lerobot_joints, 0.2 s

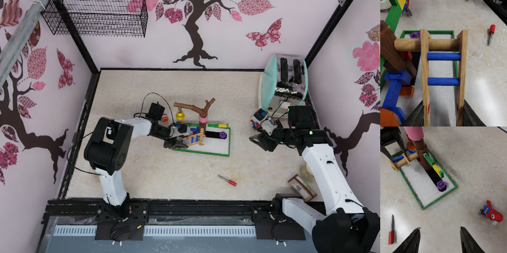R joints 1 62 50 -48 -31 -40, 258 -213 180, 43 52 -74, 76 -65 -1, 51. L joints -18 110 56 -18 57 69, 289 58 49, -10 -84 -53, -99 12 0, 43. Camera -120 42 918, 49 0 -87, 0 -100 0
{"right_j1.pos": 1.4, "right_j2.pos": 62.5, "right_j3.pos": 50.4, "right_j4.pos": -48.0, "right_j5.pos": -31.0, "right_j6.pos": -40.3, "right_grip.pos": 55, "left_j1.pos": -18.0, "left_j2.pos": 110.2, "left_j3.pos": 55.7, "left_j4.pos": -18.0, "left_j5.pos": 57.2, "left_j6.pos": 68.7, "left_grip.pos": 46}

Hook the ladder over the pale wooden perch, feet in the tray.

{"right_j1.pos": 1.4, "right_j2.pos": 62.5, "right_j3.pos": 50.4, "right_j4.pos": -48.0, "right_j5.pos": -31.0, "right_j6.pos": -40.3, "right_grip.pos": 55, "left_j1.pos": -18.0, "left_j2.pos": 110.2, "left_j3.pos": 55.7, "left_j4.pos": -17.9, "left_j5.pos": 57.2, "left_j6.pos": 68.8, "left_grip.pos": 60}
